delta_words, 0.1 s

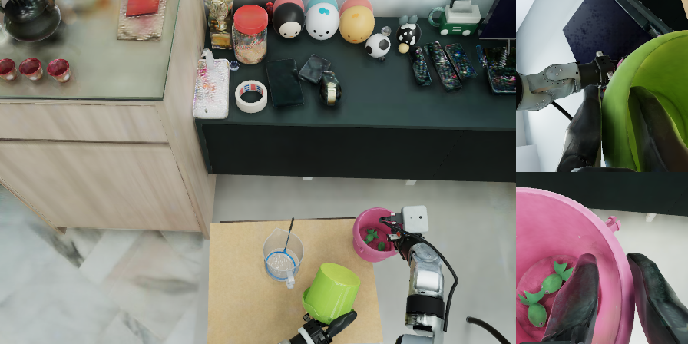R 303 1012 384, -4 66 75, 100 0 6, 19. L 167 1026 188, 85 -5 53, -39 61 69, 18. Camera 1295, -2 89 46, 100 2 0

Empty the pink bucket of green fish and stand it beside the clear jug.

R right 0 close 19 L left 5 up 2 near 4 tipaway 2 close 18
